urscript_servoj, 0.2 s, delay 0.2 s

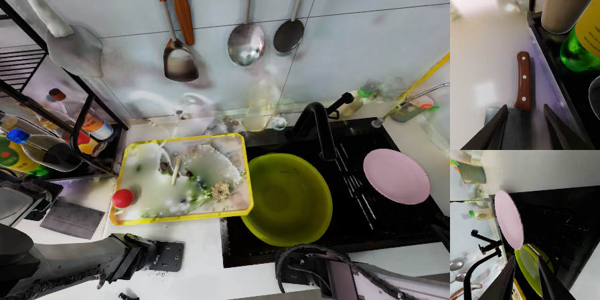R joints -89 116 76 -61 -49 -13, 132 -557 58, 76 14 -64, -63 -9 -77, 35. L joints 66 89 39 1 -11 -12, 122 589 49, 8 67 -74, 99 -13 -1, 55. Camera 66 -9 551, 46 7 -88, 7 -100 -4
servoj([-1.5542, 2.0275, 1.3318, -1.0650, -0.8575, -0.2266]) # right
rq_move(160) # right
servoj([1.1554, 1.5555, 0.6827, 0.0238, -0.1961, -0.2065]) # left
rq_move(106) # left

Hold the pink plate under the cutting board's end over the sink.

servoj([-1.4654, 2.0784, 1.2087, -0.8225, -0.8814, -0.1129]) # right
rq_move(162) # right
servoj([1.2035, 1.7401, 0.7485, 0.1855, -0.1357, -0.1384]) # left
rq_move(116) # left
